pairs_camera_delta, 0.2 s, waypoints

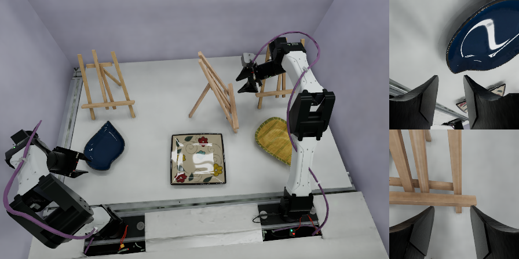R 180 -183 932, -88 22 43, -7 -94 34, 49. L -400 134 843, 10 22 97, 26 -95 19, 36. Camera 884, -1 -47 -88

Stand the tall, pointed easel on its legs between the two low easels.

R: position x=-8 y=-8 z=-13 rotation rx=+1.6 ry=-4.4 rz=+1.6 grip=+1 | L: position x=+0 y=+0 z=+0 rotation rx=-0.1 ry=+0.0 rz=+0.0 grip=-1
